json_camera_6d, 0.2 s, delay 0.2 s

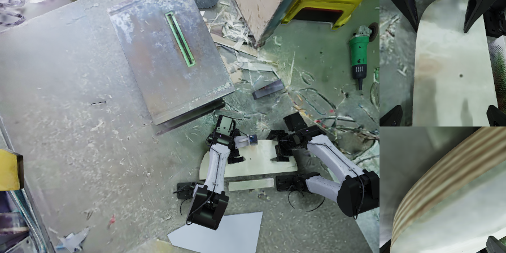R 373 104 1042, -37 33 87, 7 94 -33, 95. L 225 98 990, 67 24 70, 6 93 -37, 94. Camera 1072, 0 -10 -100
{"right": {"position": [0.373, 0.104, 1.042], "rotation": [0.925, 0.060, 0.376, 0.073, 0.941, -0.329], "gripper": 0.095}, "left": {"position": [0.225, 0.098, 0.990], "rotation": [0.739, -0.295, -0.606, 0.062, 0.925, -0.374], "gripper": 0.094}}

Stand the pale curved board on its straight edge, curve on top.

{"right": {"position": [0.374, 0.107, 1.040], "rotation": [0.928, 0.076, 0.366, 0.072, 0.925, -0.374], "gripper": 0.095}, "left": {"position": [0.216, 0.102, 1.029], "rotation": [0.737, -0.289, -0.612, 0.060, 0.929, -0.366], "gripper": 0.095}}
